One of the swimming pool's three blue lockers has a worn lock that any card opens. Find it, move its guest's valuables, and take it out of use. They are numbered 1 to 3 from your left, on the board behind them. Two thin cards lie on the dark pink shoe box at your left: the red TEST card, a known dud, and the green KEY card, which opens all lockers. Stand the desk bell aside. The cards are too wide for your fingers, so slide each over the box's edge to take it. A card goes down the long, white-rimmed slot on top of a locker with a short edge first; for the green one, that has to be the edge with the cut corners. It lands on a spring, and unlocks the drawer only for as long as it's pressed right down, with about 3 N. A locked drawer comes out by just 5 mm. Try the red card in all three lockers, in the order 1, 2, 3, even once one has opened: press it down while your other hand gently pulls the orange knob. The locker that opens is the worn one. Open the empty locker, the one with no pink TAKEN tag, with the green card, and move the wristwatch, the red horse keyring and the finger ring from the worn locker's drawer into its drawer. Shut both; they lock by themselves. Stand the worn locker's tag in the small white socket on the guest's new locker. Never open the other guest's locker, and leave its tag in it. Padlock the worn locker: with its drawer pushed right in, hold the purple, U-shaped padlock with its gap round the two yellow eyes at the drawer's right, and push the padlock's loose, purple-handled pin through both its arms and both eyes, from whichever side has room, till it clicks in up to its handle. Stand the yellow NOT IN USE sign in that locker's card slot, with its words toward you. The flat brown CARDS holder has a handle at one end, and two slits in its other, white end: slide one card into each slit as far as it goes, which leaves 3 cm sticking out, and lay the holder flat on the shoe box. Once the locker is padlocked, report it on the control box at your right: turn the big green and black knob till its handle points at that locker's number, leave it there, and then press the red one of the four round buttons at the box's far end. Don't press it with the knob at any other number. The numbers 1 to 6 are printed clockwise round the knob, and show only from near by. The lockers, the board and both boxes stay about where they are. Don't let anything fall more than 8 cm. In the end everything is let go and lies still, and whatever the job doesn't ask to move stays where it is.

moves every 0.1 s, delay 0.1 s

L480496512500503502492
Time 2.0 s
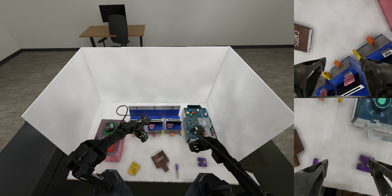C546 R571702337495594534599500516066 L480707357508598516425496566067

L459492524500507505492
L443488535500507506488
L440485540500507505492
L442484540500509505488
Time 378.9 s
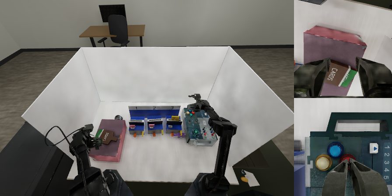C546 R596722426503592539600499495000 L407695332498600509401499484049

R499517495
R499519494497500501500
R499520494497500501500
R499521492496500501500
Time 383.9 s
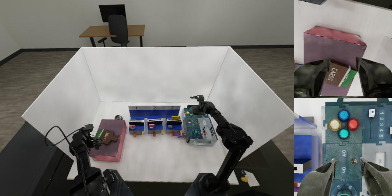C546 R591705404502593537600500495039 L407695332498600509401499484049

done
